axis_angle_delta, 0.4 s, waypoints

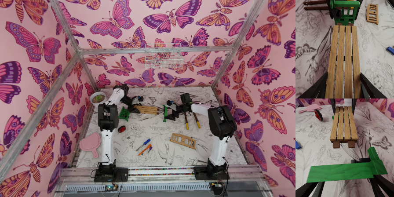R 402 -71 73, 13 82 -56, 99 -16 -1, 91. L 429 137 94, -11 -70 -71, -99 15 1, 65. Camera -125 71 887, 64 0 -77, -2 -100 -2

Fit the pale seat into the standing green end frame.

right position: -0.3 0.0 -0.3; rotation: 0.19 0.22 0.96 3.0; gripper: 9.2
left position: 0.0 0.0 0.0; rotation: -0.12 -0.99 0.00 0.1; gripper: 2.5
